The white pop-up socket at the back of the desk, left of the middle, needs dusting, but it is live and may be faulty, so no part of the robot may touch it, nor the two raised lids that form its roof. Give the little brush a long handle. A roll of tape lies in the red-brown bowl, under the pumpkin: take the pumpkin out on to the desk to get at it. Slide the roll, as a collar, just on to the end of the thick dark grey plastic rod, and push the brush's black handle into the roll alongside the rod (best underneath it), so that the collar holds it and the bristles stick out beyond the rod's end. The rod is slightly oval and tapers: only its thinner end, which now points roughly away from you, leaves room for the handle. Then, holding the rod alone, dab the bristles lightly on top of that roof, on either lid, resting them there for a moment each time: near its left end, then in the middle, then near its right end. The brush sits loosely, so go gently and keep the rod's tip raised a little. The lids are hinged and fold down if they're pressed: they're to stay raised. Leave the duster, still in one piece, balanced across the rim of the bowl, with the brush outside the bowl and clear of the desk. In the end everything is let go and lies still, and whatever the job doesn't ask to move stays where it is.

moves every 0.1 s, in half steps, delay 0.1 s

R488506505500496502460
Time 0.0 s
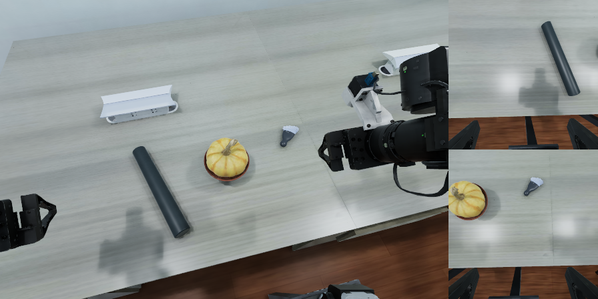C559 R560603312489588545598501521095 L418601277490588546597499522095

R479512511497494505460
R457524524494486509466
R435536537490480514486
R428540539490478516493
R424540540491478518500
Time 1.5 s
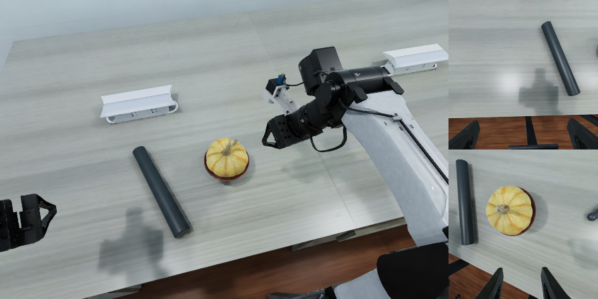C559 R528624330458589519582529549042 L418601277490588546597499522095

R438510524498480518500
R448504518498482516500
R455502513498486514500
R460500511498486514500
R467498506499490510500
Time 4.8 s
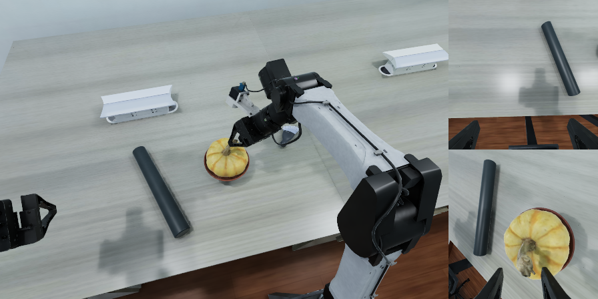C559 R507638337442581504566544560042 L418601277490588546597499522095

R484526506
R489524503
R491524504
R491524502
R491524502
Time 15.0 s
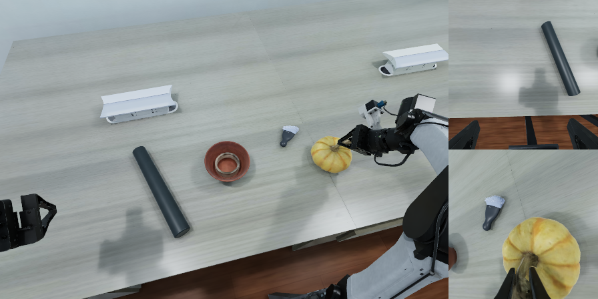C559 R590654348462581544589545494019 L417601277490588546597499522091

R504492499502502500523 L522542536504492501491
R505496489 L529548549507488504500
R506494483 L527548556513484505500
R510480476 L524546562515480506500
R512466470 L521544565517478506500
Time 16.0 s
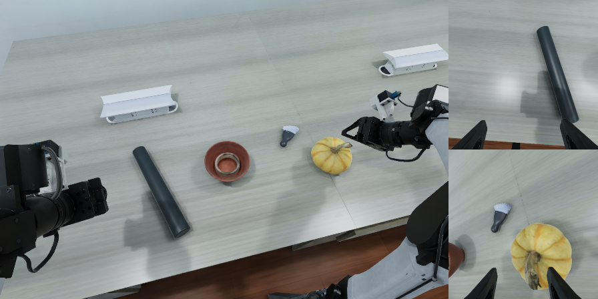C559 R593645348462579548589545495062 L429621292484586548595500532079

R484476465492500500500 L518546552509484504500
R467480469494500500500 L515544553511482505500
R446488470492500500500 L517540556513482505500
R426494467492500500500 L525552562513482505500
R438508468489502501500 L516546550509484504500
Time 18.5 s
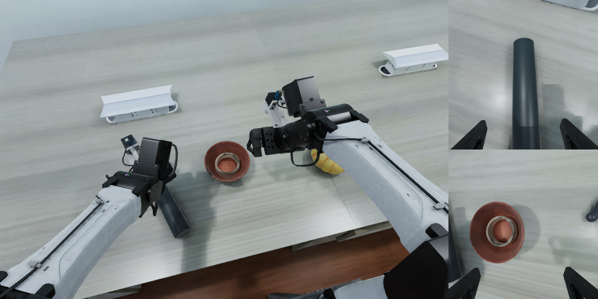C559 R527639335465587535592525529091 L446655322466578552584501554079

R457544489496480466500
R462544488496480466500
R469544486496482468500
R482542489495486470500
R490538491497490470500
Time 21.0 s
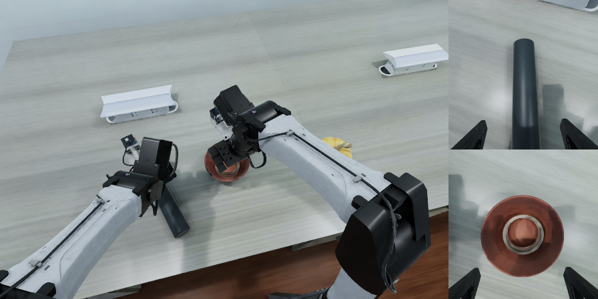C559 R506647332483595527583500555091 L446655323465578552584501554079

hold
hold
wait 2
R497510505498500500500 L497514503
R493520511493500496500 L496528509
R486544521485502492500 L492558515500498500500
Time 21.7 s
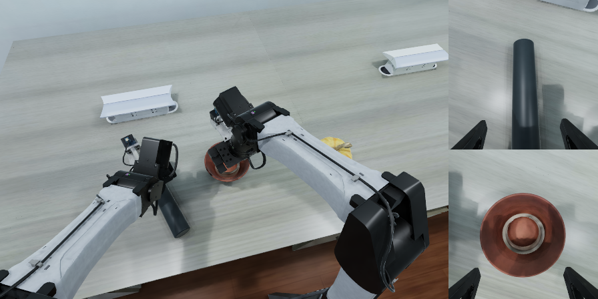C559 R506649332484595525583500555091 L446655323465578552584501554079

R481554532482502489500 L490580516
R485540527485502492500 L489572510
R491536518487502493500 L489570503
R495528511491502496500 L487556501
R495518513494502499500 L485546500
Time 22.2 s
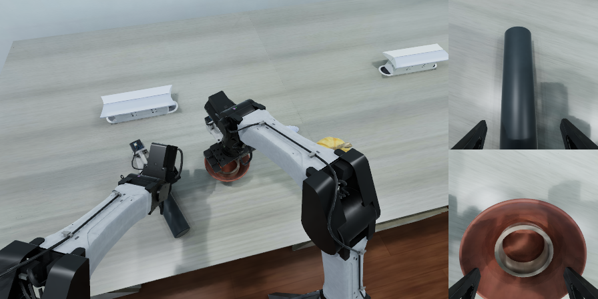C559 R503661336491599514583500555091 L447666326465578552584501554079

R498520510 L485548494
R498516508 L487546495
R498512508 L487544493
R500510508 L486538490
R500514506 L486532488
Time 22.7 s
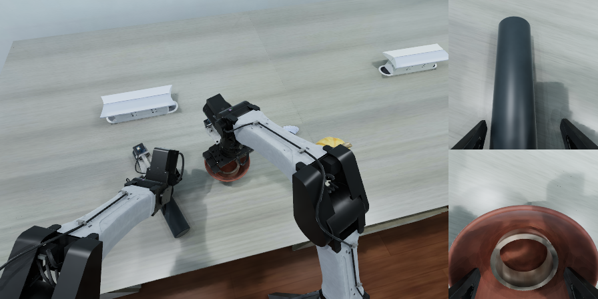C559 R503665336492599512583500555091 L447673328466577554584499554079

R500516506 L485532486
R500520506 L485528486
R501522504 L486528484493498502500
R500522506 L486524484493498502500
R500516506 L486520484495498503500
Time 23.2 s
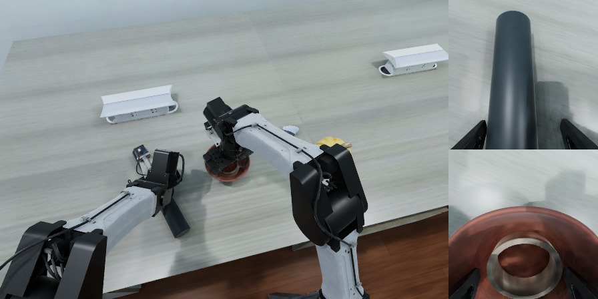C559 R503668336492599512583500555091 L447675328466577554584499554079

R500510508 L486518484
R500506506 L487518484
R500504506 L487516484495498503500
R503504505 L490510491
R503504505 L493504494
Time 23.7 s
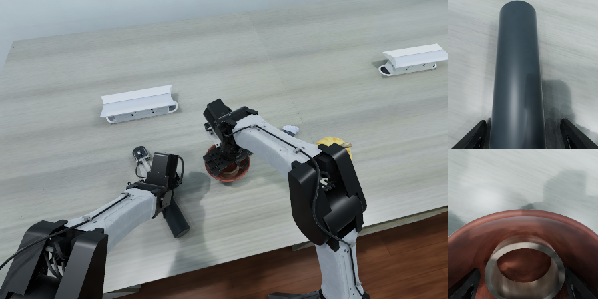C559 R502669336492599512583500555091 L446676327465578553584500555079

R503504505 L497502497
hold
hold
hold
R498500500500500500460 L498500500498500500460
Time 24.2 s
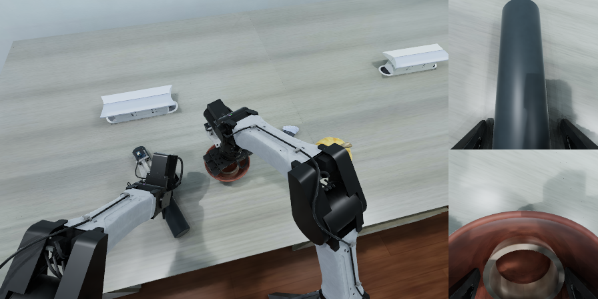C559 R502670337492599513583500555091 L445677326465578552583501555079

R498500500500500500460 L500500500498500500460
R499500498500500500460 L500500500498500500460
R500500498500500500460 L502500499498502500460
R500500498498500500460 L502500499498502500460
L500500498498500500460
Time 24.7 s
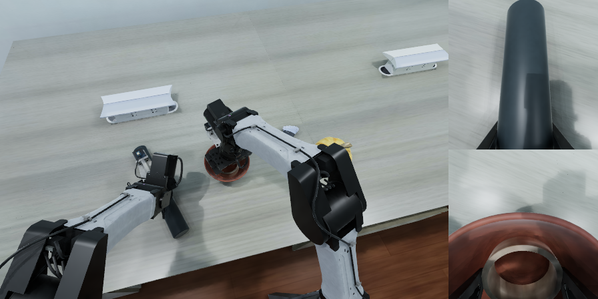C559 R502670337492599513583499555079 L445677327464577552583501555046

L500500498
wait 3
R500496498 L502490500
R500494500 L502478500
R500482502 L502450500
R498472500 L502424500
R498448500501500502490 L502406499505506497490
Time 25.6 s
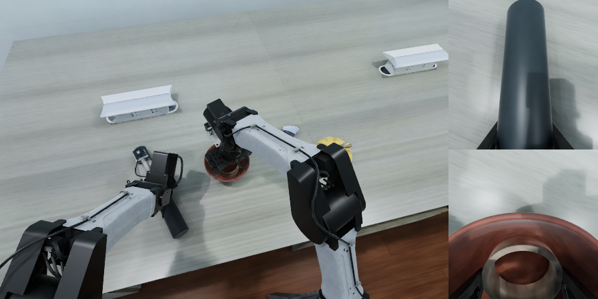C559 R502670337492599512583500555079 L445676326464579549583504555045

R497426503505500503490 L505388503511512497490
R499402506511500507490 L509398506516524496490
R499384506516500508490 L511416505516532496490
R501388502516500508490 L511442505513530497490
R500372502519500513490 L513460497511538497490
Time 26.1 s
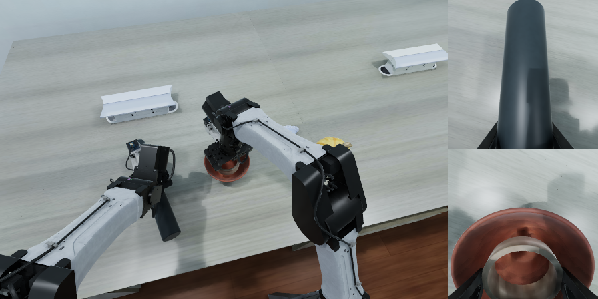C559 R502662337492599512583500555079 L445664323469580552588504547045

R500366502520500518490 L517460498514544495490
R500386502519500515490 L516456502516538496490
R500402492514500526490 L518444509520542495490
R504416483508500535490 L522442510522548493490
R507432473503500546490 L522444503522554493490
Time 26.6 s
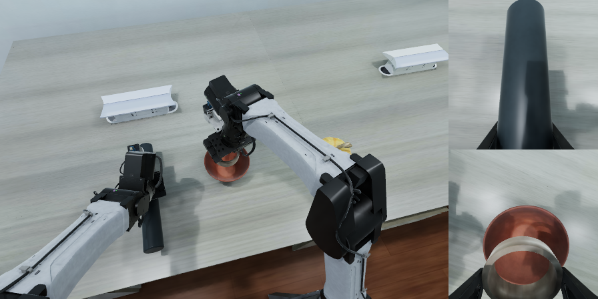C559 R502648335484597517583504555079 L445663319483582554596503526045

R504438470501498554490 L523444500522556493490
R493444469501496560490 L528442503522560493490
R485444471503494563490 L531442502522562493490
R480442472504494565490 L529442499522562495490
R478438472506494566490 L531444493522562495490
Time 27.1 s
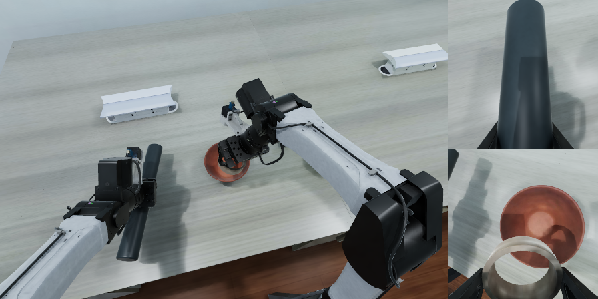C559 R506645328458590509580532550079 L446660315503581558600499497045

R480436472506494567490 L532448488520562495490
R480434472506494567490 L533452484518564494490
R482434473506494567490 L532452481516564494490
R483434471506494567490 L534450482518564494490
R484434467506494567490 L533442486520564493490
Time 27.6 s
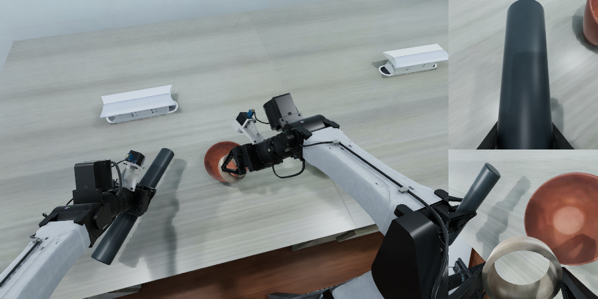C559 R507643320430572504565561546079 L448658310524581554593496465045

R486432467505494569490 L534434490523566491490
R480436466505494569490 L531432491523566491490
R475442467507494568490 L532438488521566491490
R468450465507494568490 L534450482517566492490
R463454468509494568490 L533460475515566491490
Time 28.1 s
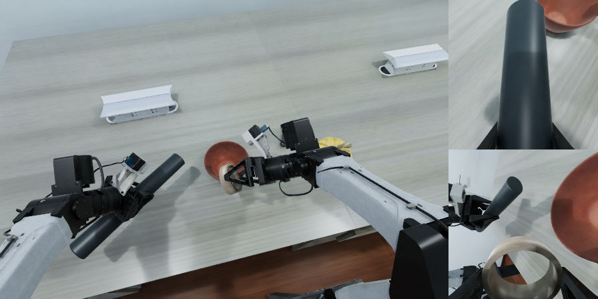C559 R505643312410544501541583537079 L450651306543578546576496435045

R463452474512494567490 L532462473513564491490
R466444481517494562490 L529462474513558489490
R467442483519494554490 L526464480513548489490
R472450480517494546490 L526464478511546488490
R477450478519494540490 L526464480511544488490
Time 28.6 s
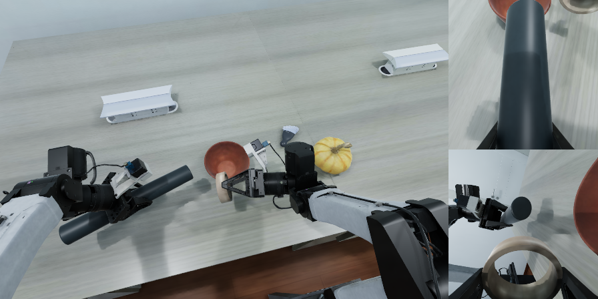C559 R501645308401517502517594531079 L452649302557577530551496414045

R482446481521496532490 L523466483509540488490
R489440487523496524490 L523466483509538488490
R493440494524498519490 L521468481507536487490
R497450495524498512490 L521466481508536485490
R497464495518498509490 L521468483508530485490
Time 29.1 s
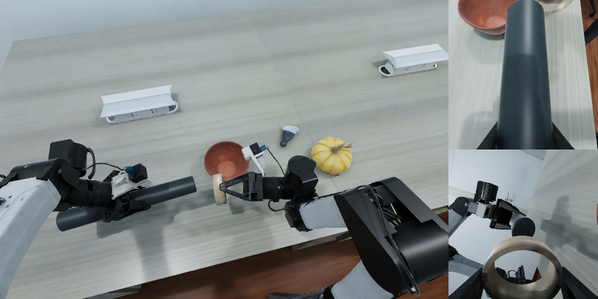C559 R499643306400504501504595532079 L453646299562576517530497405045

R498474493515498506490 L520470485508526485490
R498476493513498505490 L519472488505516487490
R497480495511500505490 L518474494505510487490
R499484496510500502490 L516476500505504487490
R500488498508500502490 L516478502505502487490
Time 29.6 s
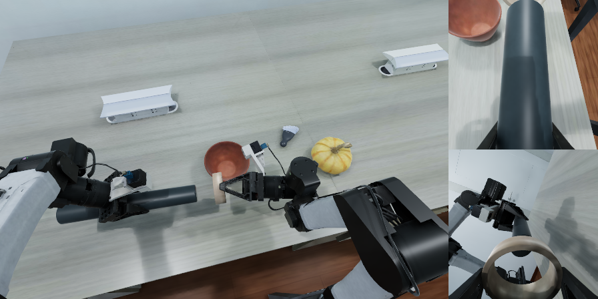C559 R499640305400501500501593536079 L454645297565575510518498402045

R500492500 L516478504505502487490
R500494500 L515478506505500487490
L513480505505500489490
L509486504502500492490
L506490501
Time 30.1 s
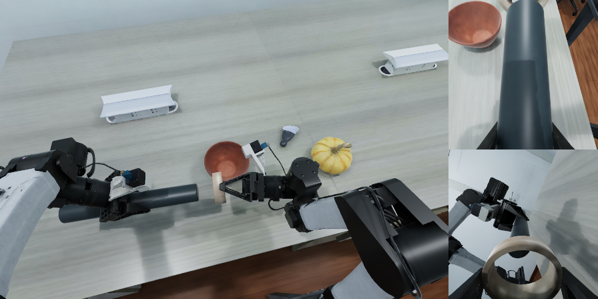C559 R499639305400501500501592539079 L455643297568572511517499401045

L502494500
hold
hold
hold
hold
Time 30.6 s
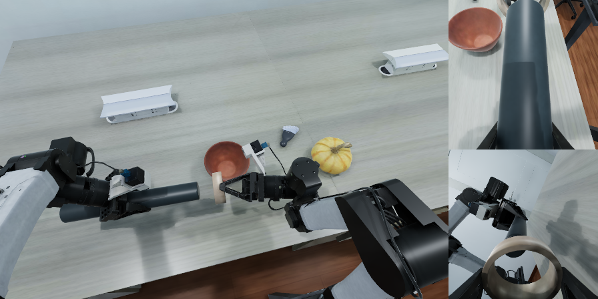C559 R499639305400501500500592540079 L456642297570571511517499401045

R496500499
R494500499
R486496497499500496490
R480494497500502494490
R474492497500502492490
R472496503500504492490
R467502508498504491490
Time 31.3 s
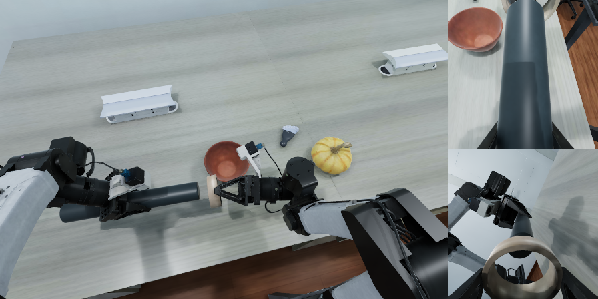C559 R495637302400503498501591541079 L456642297570571511517499401045

R464502511498506493490
R462502511499506496490
R464502511500506498490
R469500515
R477500517
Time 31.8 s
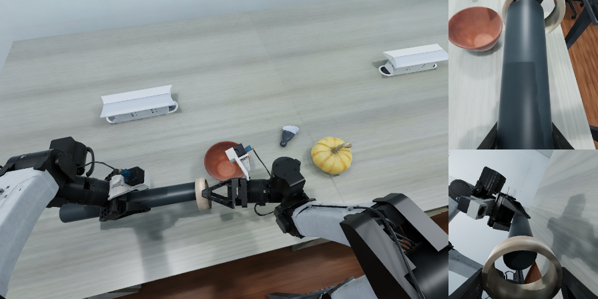C559 R489638301400506499505591540079 L455642297569571511517499401045

R478504513
R480508514
R478508513
R480506514
R482504512
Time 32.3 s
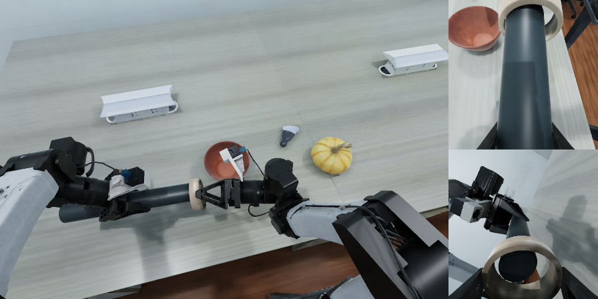C559 R485639301400507500506591541079 L455642297569572510517498401045

R485506511
R489504512
R491502512
R493502511
R493502511
